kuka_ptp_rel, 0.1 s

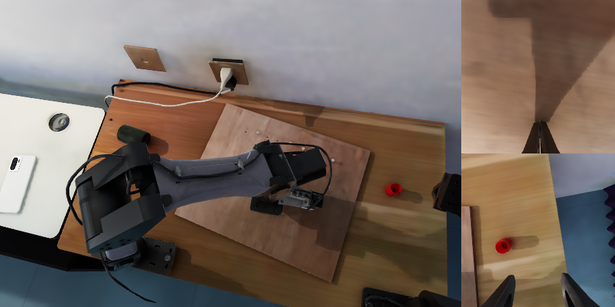R joints -5 64 48 -54 3 5, 236 -330 125, 32 -6 -95, -17 -99 0, 51. L joints -58 111 72 -51 1 32, 184 21 23, 0 0 -100, -100 0 0, 3. Camera 46 12 738, 31 16 -94, 21 -97 -10

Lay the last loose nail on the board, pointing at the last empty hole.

R: GRIP(52.3)
L: PTP_REL {A1 0.70, A2 -1.06, A3 -0.42, A4 0.30, A5 0.20, A6 -0.98}
L: GRIP(0.0)
